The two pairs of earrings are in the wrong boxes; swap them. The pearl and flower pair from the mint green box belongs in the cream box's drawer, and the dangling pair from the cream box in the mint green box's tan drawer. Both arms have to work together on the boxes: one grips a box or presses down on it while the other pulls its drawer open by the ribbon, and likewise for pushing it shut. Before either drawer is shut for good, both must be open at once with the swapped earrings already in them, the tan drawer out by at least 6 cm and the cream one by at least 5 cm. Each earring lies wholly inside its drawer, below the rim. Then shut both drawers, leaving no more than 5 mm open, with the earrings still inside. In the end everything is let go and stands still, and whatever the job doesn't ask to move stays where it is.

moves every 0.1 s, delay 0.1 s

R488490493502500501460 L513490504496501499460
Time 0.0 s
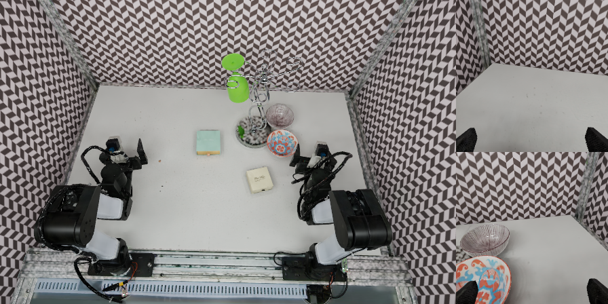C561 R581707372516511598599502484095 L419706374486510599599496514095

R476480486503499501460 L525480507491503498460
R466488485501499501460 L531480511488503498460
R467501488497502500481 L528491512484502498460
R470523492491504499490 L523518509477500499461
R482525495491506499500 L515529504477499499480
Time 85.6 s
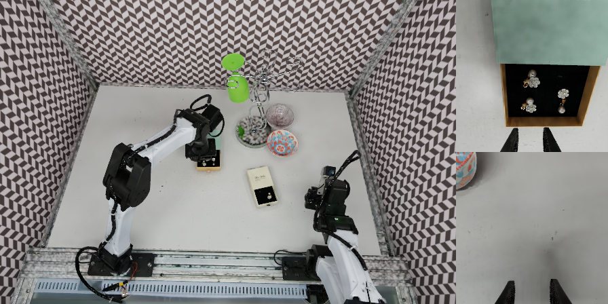C561 R586723339513572568598500482030 L485726368503600503600496507023

L500513513499508501500
L502508508500506500500
L504505506500505500500
L505502506501504499500
L505503506501503499500
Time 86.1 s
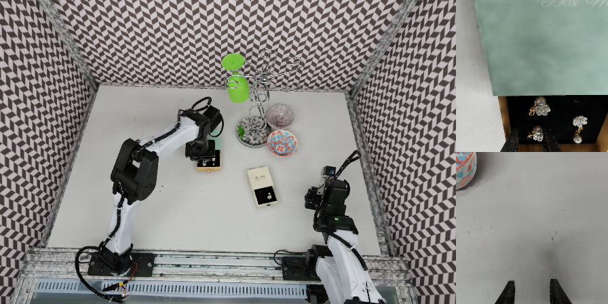C561 R586723339513572568598500482030 L484732370501600500600499503023

L504503505
L504505505500502500500
L504505505
L504504505
L504502505
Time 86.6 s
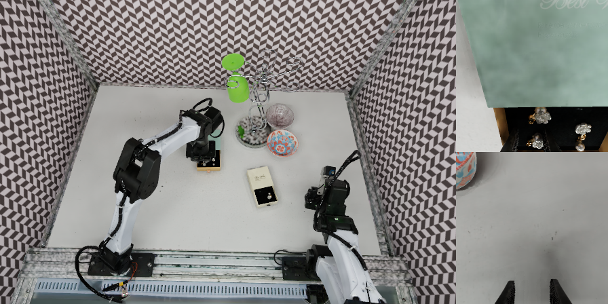C561 R586723339513572568598500482030 L484733370500600498600500503023

L504502504
L504502503
L504502503501502499495
L504502503501502499495
L504502503501502499495
L504502503501502499495
L504502503501502499495
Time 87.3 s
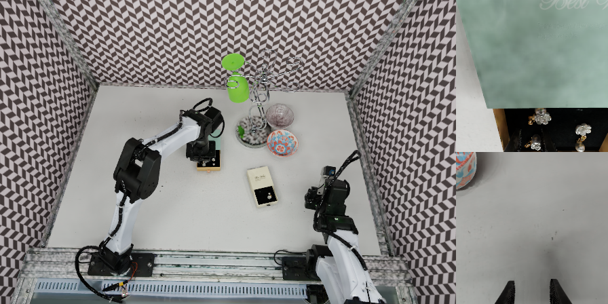C561 R586723339513572568598500482030 L484733370500600498600500503016

L503502504501502499495
L503502503501501499495
L502501503501501499495
L502501502500500500495
L501502501500500500495
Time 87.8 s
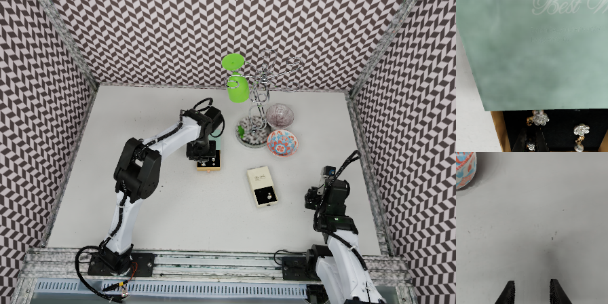C561 R586723339513572568598500482030 L484733370500600499600500501007

L501502500500500500495
L500502500500500500495
L500501500500500500495
L500501500500500500508
hold
hold
